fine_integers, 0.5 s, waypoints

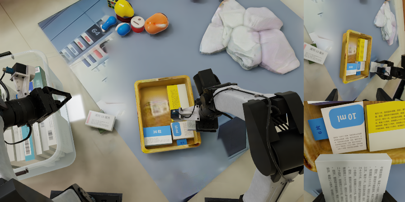R 294 -129 117, 0 1 -100, 100 4 0, 64. L 270 287 339, 50 -51 -70, 20 -72 67, 48. Camera 50 40 971, 34 1 -94, 4 -100 1
29415,-12915,11732,-21780,-22564,-59,6365,26987,28656,33911,23651,4876,5484,4771

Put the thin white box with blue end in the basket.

33798,1767,10909,-20354,-23864,-45,6120,26998,28728,33924,23640,4813,5400,4746
